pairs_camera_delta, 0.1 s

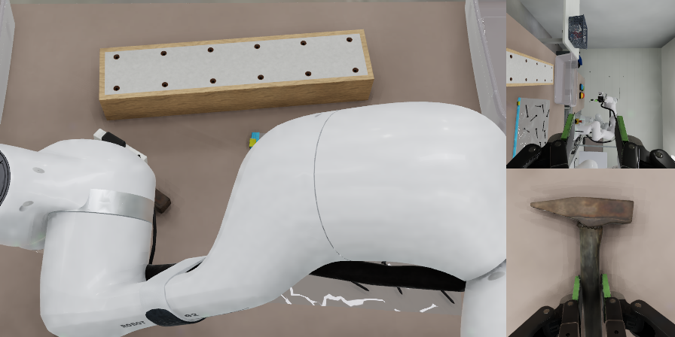R -197 92 892, 13 23 96, 87 44 -22, 22. L -309 -156 724, 88 -40 25, 6 -43 -90, 45. Camera 854, 0 -45 -89

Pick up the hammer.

R: position x=+0 y=-5 z=-11 grip=-22 | L: position x=+0 y=+0 z=+0
